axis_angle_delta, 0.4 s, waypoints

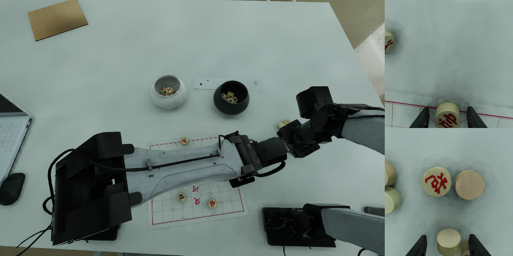R 233 -319 25, 8 -8 -99, -88 -47 -4, 48. L 146 -139 17, 6 -20 -98, -95 -31 0, 43. Camera 58 -3 561, 40 1 -92, 2 -100 -1

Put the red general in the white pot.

right position: -0.2 0.0 -0.8; rotation: -0.02 1.00 0.00 2.1; gripper: 4.8
left position: 0.2 0.2 0.1; rotation: 0.90 0.43 0.06 0.6; gripper: 1.4
